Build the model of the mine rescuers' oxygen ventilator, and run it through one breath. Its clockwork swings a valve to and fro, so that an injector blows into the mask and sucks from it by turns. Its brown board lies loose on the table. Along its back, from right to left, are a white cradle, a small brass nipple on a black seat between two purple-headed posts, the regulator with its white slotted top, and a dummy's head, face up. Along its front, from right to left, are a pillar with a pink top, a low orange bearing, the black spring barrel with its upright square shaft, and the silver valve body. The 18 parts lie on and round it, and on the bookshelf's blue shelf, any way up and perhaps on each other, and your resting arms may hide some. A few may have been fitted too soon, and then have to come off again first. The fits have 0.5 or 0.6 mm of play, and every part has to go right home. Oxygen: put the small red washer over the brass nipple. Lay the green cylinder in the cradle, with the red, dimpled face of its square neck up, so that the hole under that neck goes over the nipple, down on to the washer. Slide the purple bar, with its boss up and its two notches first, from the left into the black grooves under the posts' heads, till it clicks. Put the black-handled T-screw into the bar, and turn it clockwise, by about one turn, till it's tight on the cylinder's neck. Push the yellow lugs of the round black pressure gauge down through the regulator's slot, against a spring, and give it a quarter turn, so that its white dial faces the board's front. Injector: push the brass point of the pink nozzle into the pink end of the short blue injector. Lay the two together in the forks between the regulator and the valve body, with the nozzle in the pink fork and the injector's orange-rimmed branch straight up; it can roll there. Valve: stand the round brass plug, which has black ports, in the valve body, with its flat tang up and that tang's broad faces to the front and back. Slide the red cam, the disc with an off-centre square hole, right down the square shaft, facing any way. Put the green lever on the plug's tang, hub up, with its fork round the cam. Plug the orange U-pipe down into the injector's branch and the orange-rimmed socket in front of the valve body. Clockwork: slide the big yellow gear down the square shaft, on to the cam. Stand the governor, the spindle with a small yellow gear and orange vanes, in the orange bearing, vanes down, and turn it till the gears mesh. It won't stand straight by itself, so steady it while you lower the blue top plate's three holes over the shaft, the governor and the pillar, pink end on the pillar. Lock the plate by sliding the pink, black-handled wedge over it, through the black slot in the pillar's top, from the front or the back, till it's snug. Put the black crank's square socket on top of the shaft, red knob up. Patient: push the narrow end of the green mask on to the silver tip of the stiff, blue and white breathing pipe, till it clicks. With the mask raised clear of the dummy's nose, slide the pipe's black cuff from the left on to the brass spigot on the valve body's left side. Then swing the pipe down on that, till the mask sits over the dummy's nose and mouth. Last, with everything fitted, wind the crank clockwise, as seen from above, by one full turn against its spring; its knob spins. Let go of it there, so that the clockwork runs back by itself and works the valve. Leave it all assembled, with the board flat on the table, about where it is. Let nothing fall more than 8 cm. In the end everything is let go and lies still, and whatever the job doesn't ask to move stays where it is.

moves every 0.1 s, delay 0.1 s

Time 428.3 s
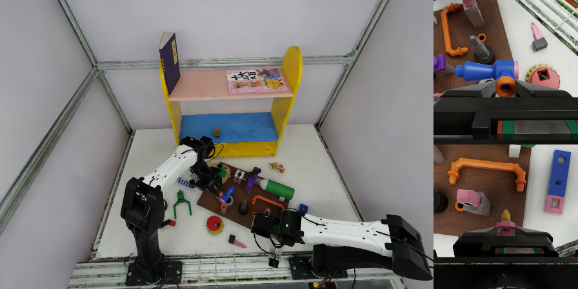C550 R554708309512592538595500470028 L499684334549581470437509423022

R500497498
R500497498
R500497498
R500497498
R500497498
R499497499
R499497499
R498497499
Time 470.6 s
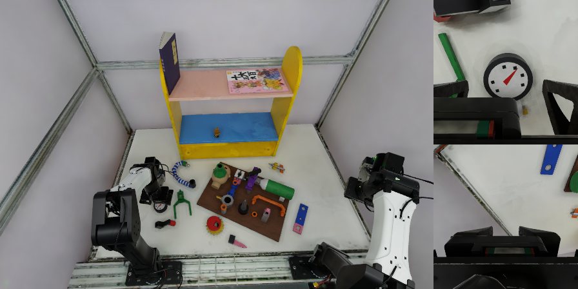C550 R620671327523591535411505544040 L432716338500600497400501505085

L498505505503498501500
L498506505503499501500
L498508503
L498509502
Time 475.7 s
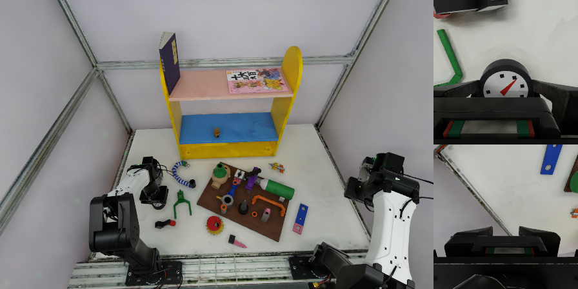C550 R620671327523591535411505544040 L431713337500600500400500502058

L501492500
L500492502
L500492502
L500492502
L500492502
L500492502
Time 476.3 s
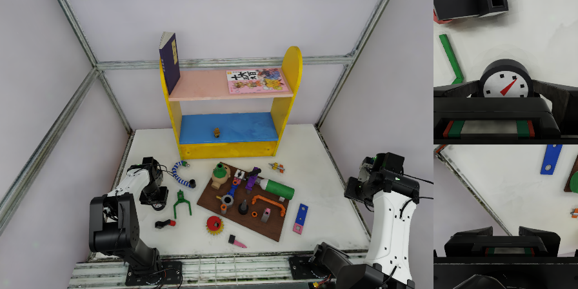C550 R620671327523591535411505544040 L431713337500600498400500502058

L500492503
L500493503
L500495502
L501497501
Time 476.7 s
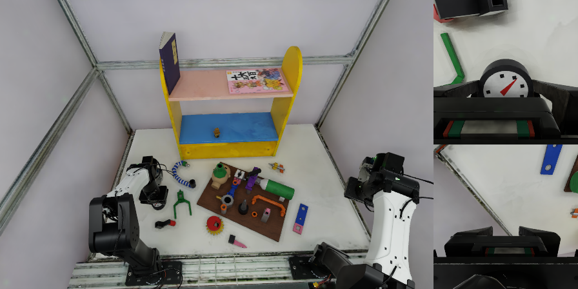C550 R620671327523591535411505544040 L431712337500600499400500503058

L500497501
L500497501
L500497502
L500497502
L500497502
L500497502
L500497502
L500497502
L500498501
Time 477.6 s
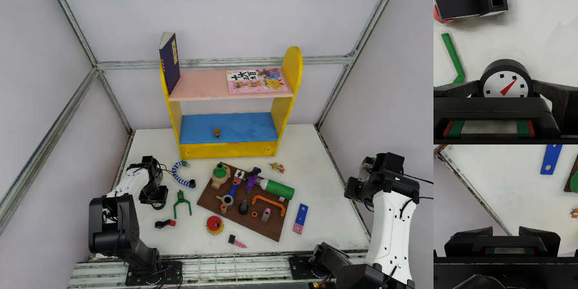C550 R620671327523591535411505544040 L431711337500600499400500503058

hold
hold
hold
R490489503500495500514 L502488493502496498490
R480478506500489500514 L503475486504492496490
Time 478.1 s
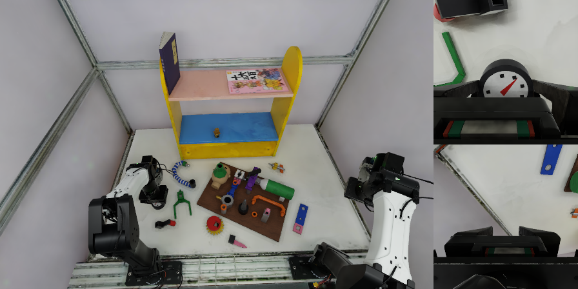C550 R619671327522591535410505544046 L431710337500600500400500503057

R454471511501480504508 L514464465510483490490
R435471514501475509500 L525462447514475484490
R418481513496482521500 L542472440510470475490
R414489512491492531500 L552482446504468468490
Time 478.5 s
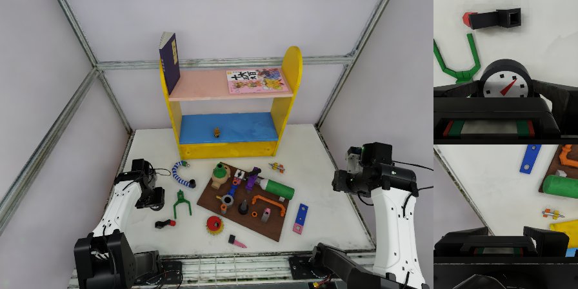C550 R601662334506590542402499517054 L436696325509597521402512487057

R412495511482506538500 L555493465494466462490
R411499509475514541500 L555499477486465458490
R410500508468520539500 L555500488479466456490
R409498507464523536500 L555499495475467456490
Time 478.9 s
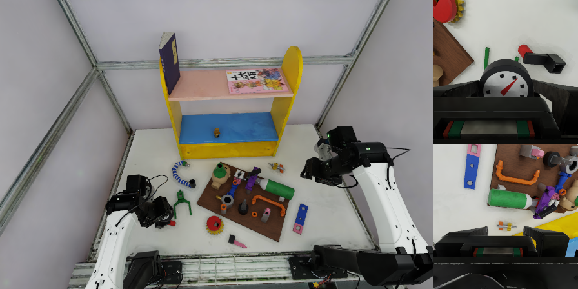C550 R573662340473594523408468522054 L450692316535590525421543457057

R410500507463521529500 L557497501469471457490
R410502507463517523500 L557496507465474459490
R412508505471506515500 L558495513460477462490
R414512505480496509500 L558494517457480465490
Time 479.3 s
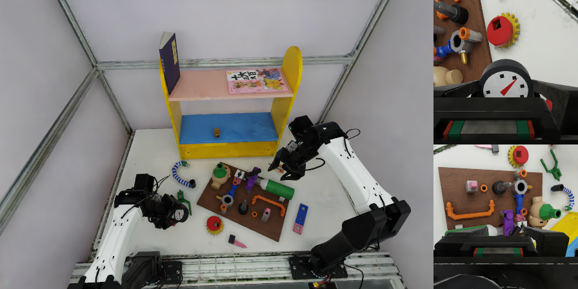C550 R543665344453588495420460545054 L466692317563577511454548425057

R431521500489493505500 L560491522454483469490
R446528499495494503500 L561486527454486472490
R468526498498498502500 L564485532451489477490
R481523500 L566486533447492481490
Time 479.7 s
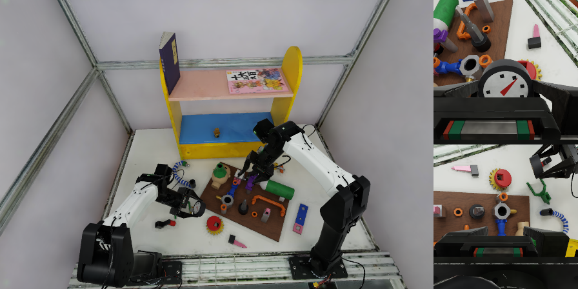C550 R523673342452586483417461540054 L484690325580559489474518405057

R490515502 L571487535448497488490
R494508502 L574488535450500493490
R497503502 L565490525461504498490
R498503500 L553492513471506502490
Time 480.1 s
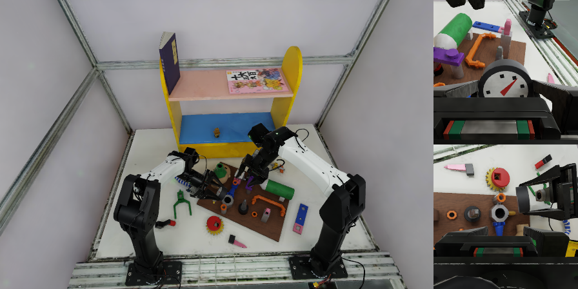C550 R521676344451586485418460542054 L507687340584544467471484405057

R499503498 L529496499479504503490
R500503498 L513500492483501503490
R500503497 L502505488484499503490
R500503497 L500507491486499502490
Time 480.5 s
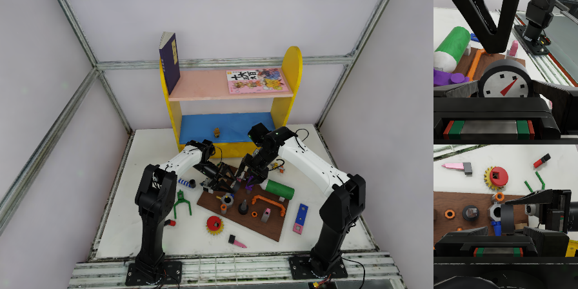C550 R521676344450585485418460542054 L514685341582542460467476409058

R500503497 L501507493488499502490
R500503497 L501508494489499501490
R500503497 L502508495490499501490
R500503497 L502508495490499501490
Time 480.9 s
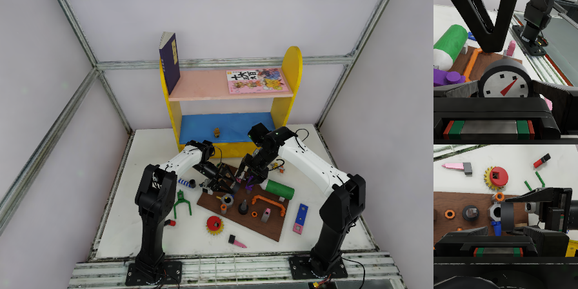C550 R521676344450585485419460542054 L514685341581541459467475409058

R500503497 L502508495490499501490
R500503498 L502508495490499501490
R501503498 L502508495490499501490
R501502499 L502508496490499501490
L501508496491499501490
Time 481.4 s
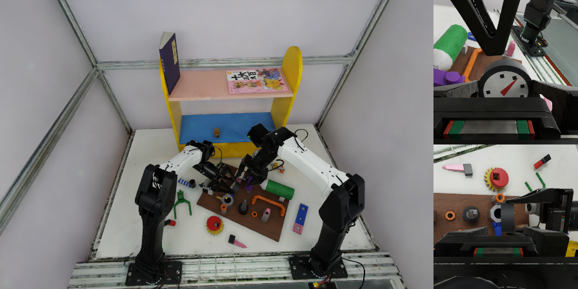C550 R521677343450585484418461542054 L514685341582540458468472410058

L501506496494499501490
L501502496495500500490
L501502496496500500490
L501502497496500500490
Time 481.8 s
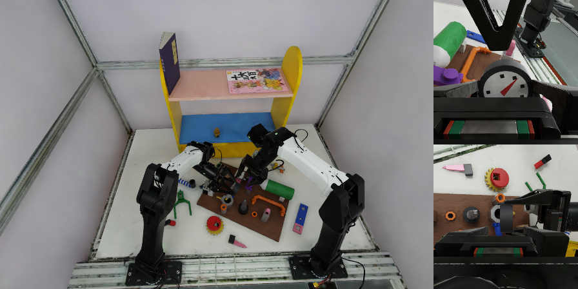C550 R521677343450585484418461542054 L514686340582539458468469410058

L501503497497500500490
L501503497497500501490
L501503497
L501503497497500501490
L500503497
L500503497
L500503498
L500503498
L500503498
L500503498
L500503498
L500503498
L500503498
L500502498
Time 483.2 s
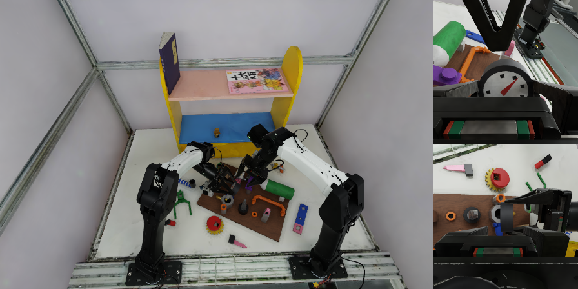C550 R521677343451585483418461542054 L514686340581539457469468411058

R498501500
R496504499502501500500
R495506499
R494508498503501499500
R494507500504502499500
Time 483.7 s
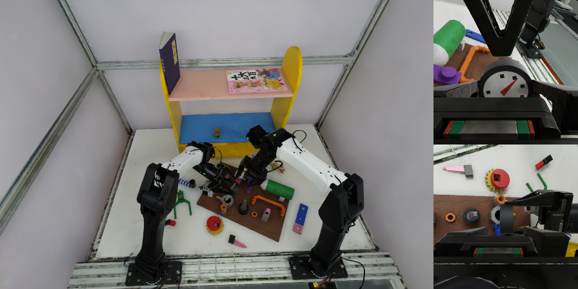C550 R520679342451585483418461542054 L514686340581539457469467411058

R495506501505502499500
R496506502505503499500
R497505502505503499500
R497504502505502499500
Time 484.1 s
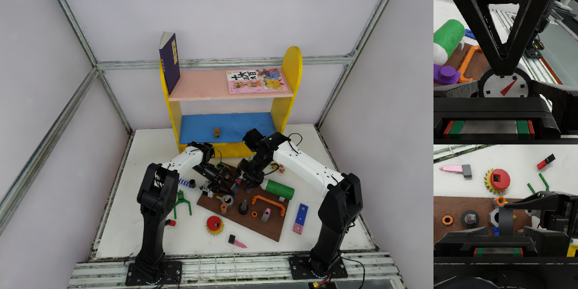C550 R517682342452586483418462543054 L514686340581539457469466411058

R497503502505502500500
R498503502504502500500
R498504501504502500500
R497504502504502500500
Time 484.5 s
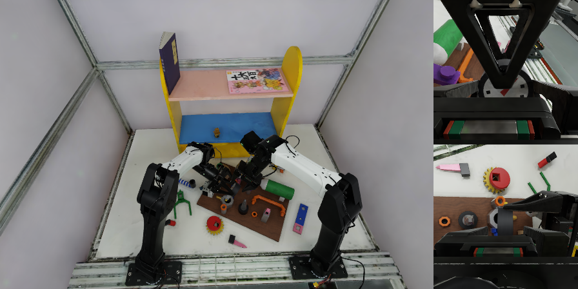C550 R516685341452586484418462543054 L514687340581539457469466411058

R498502501504502500500
R500500502504502500500
R501498503504502500500
R502497502504501500500
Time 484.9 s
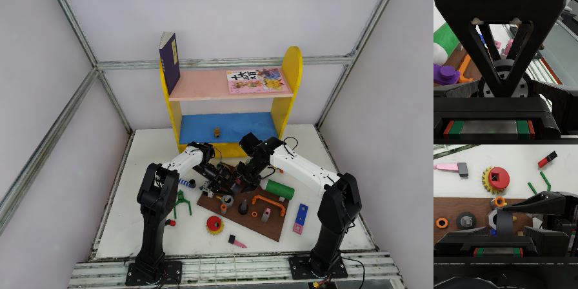C550 R515686341452586484418462543054 L514687340581539457469466411058

R502497502504501500500
R503497502503501500500
R503497501503501500500
R503497501503501500500
R502497501503501500500
R503497501503501500500
R503497501503501500500
R503497501503501500500
R502497501503501500500
R502497501503501500500
R502497501503501500500
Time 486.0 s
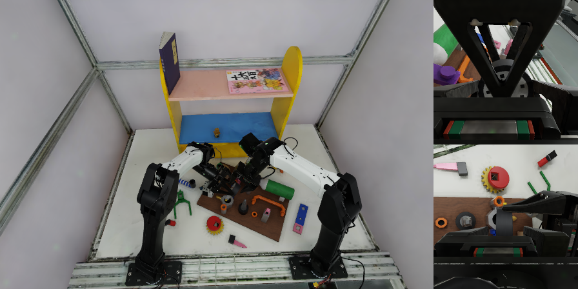C550 R515686341451586485418461543054 L514687340581539457469466411058

R503496501503501500500
R503496501503501500500
R503496501503501500500
R502496501503501500500
R502496501503501500500
R502496501503501500500
R503496501503501500500
R503496501503501500500
R502496501
R501497502
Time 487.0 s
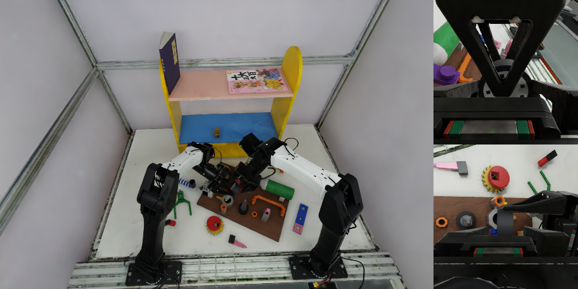C550 R515686341451586486418461542054 L514687340581539457469466411058

R501498502
R501498501
R501498501
R501498501
R501498501
R501498501
hold
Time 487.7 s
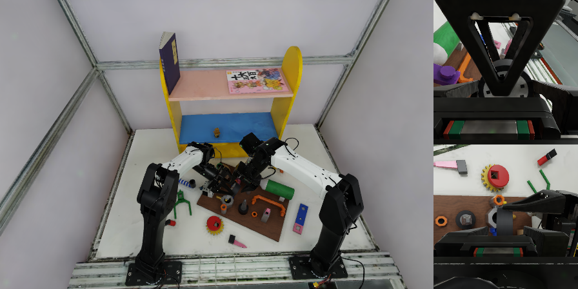C550 R515685342451586487418461542054 L514687340581539457469466411058

hold
hold
hold
R500503498
R499505497498500499500
